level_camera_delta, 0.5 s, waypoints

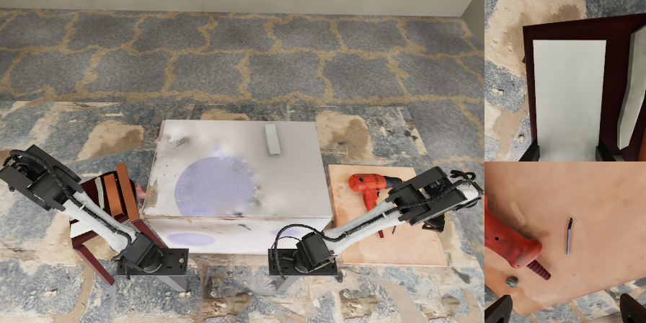R 628 904 347, -7 100 3, 85 7 -53, 93. L -610 902 413, -8 98 19, 90 -1 44, 40. Camera 1007, 1 84 55, 100 -2 0

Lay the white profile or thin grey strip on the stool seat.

R500500500500500500501 L479497505505501503460
